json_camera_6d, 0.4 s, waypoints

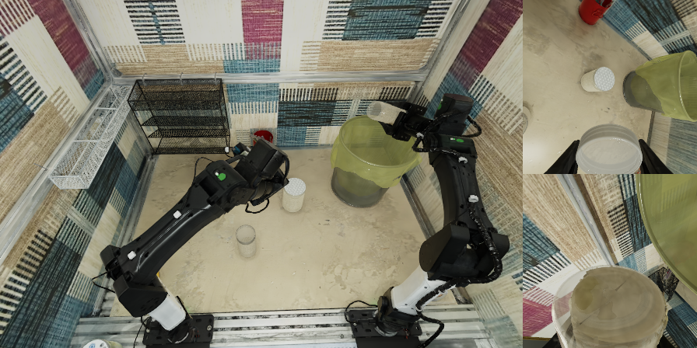R 379 -184 763, -42 -52 75, -30 86 42, 53. L 31 22 678, 33 -2 94, 76 -58 -28, 55. Camera 885, -1 -63 -78
{"right": {"position": [0.379, -0.184, 0.763], "rotation": [0.859, 0.046, 0.511, -0.298, 0.856, 0.423], "gripper": 0.053}, "left": {"position": [0.031, 0.022, 0.678], "rotation": [-0.557, -0.811, 0.179, 0.761, -0.584, -0.282], "gripper": 0.055}}

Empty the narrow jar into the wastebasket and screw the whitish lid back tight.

{"right": {"position": [0.408, -0.190, 0.788], "rotation": [0.865, 0.103, 0.492, -0.347, 0.831, 0.435], "gripper": 0.012}, "left": {"position": [0.031, 0.022, 0.678], "rotation": [-0.556, -0.811, 0.179, 0.762, -0.584, -0.281], "gripper": 0.014}}
